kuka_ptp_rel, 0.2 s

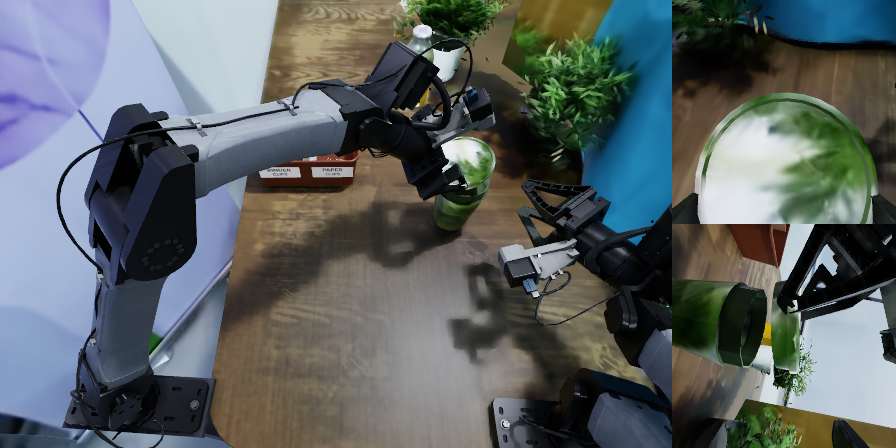R joints -15 48 12 20 -48 -111, 278 -253 175, 80 57 -18, 6 23 97, 59. L joints -46 123 104 -25 21 23, 357 -152 162, 20 -73 -65, -97 -23 -5, 90. Camera -70 -8 644, 53 6 -84, 6 -100 -3

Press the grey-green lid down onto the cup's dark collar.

R: GRIP(60.2)
L: PTP_REL {A1 -0.19, A2 0.74, A3 1.66, A4 -1.40, A5 -0.54, A6 0.20}
L: GRIP(87.3)
